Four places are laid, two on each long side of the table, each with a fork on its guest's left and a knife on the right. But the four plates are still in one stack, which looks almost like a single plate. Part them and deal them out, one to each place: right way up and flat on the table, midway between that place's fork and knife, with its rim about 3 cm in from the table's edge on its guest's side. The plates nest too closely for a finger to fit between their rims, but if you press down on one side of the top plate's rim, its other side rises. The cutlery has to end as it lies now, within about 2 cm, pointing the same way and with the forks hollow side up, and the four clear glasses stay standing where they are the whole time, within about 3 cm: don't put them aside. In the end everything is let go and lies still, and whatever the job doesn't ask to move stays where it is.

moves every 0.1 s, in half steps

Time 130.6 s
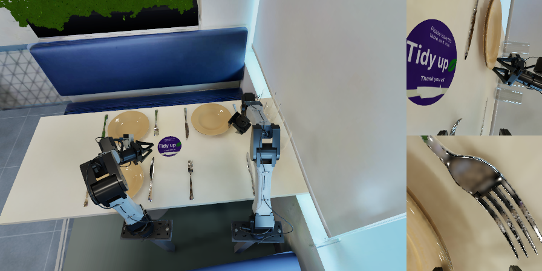C557 R530744415466592521574540445050 L434722381573537557531407521040

R501546488490500495500 L527500591503518510500
R501546488490500495500 L518500573503512510500
R497544488488500495500 L518500573503512510500
R493544490488498495500 L525502577501516510500
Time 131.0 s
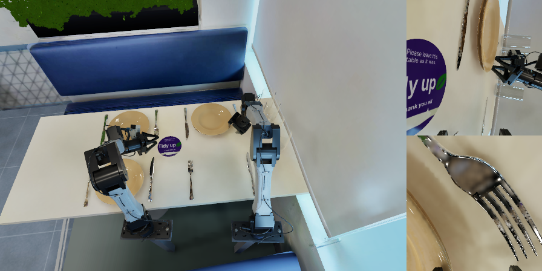C557 R530745415467592521574539445050 L439722391578538550533407517040

R490544493488498495500 L533502590503520512500
R494542494488500495500 L524502571507516512500
R490542497488500493500 L522502573509516513500
R484542499488498493500 L527502579507518512500
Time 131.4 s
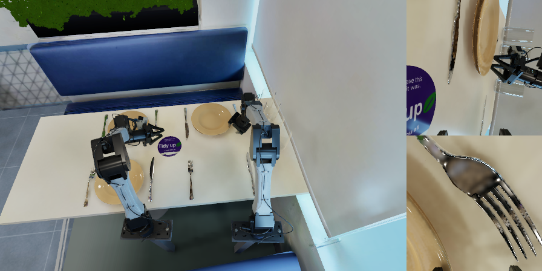C557 R530745415467592520574538445050 L444722402583538541535408515040

R480542499490498493500 L535504590511522511500
R480540499490498495500 L528504570513518511500
R478540497490500495500 L530504568513518511500
R476542499488500495500 L533502576511520511500
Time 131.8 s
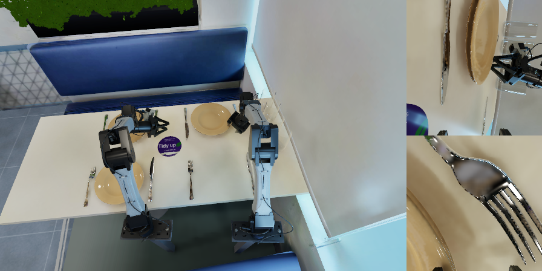C557 R529745416469593519575536445050 L450723412586539532538408512040

R474542498488500495500 L539502588513524511500
R476542497488498495500 L532504566515520509500
R476542497488498495500 L534510560517518509500
R476542497488498495500 L536510558514516507500
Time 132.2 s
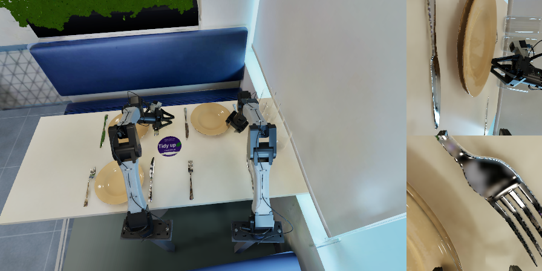C557 R527745417470594518576534445050 L456723422589540523540408507040

R474542498488500495500 L536512558514514507500
R474542498488500495500 L541518542510512507500
R474542498488500495500 L538520528508508508500
R476542497488498495500 L533518522508504506500
